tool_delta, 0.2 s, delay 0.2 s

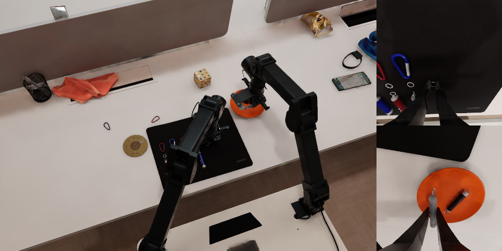R 273 1196 824, 1 100 -3, -43 3 90, 12. L 83 1230 663, 0 100 -2, 96 1 28, 12. Camera 1246, 0 86 52, 100 0 0

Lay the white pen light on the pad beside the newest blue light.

R500501496499500501488 L500499496500501499488
